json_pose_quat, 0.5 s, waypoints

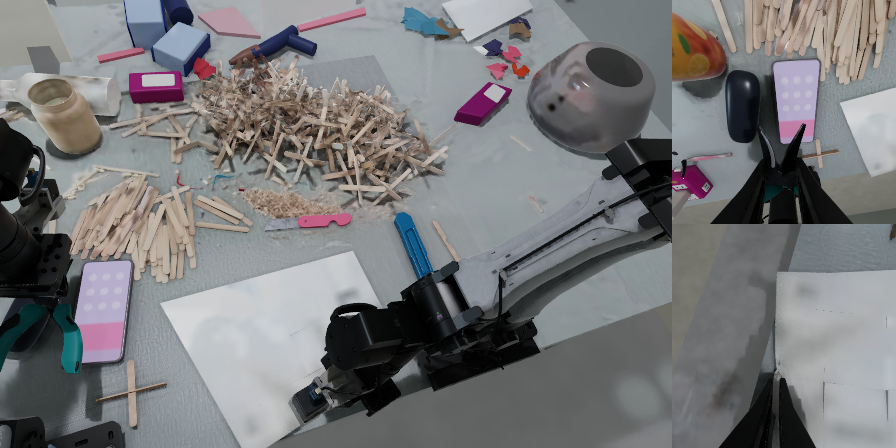R -27 -62 24, -16 51 -84, 97 25 -3, 9. L 200 254 118, -1 0 -100, -27 -96 0, 31. Camera -119 37 703, 46 -25 -85, -32 -94 11
{"right": {"position": [-0.027, -0.062, 0.024], "rotation": [0.229, -0.591, -0.757, -0.161], "gripper": 0.009}, "left": {"position": [0.200, 0.254, 0.118], "rotation": [0.000, -0.991, 0.137, 0.006], "gripper": 0.031}}

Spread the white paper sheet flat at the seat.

{"right": {"position": [-0.027, -0.045, 0.026], "rotation": [0.246, -0.595, -0.739, -0.200], "gripper": 0.000}, "left": {"gripper": 0.016}}
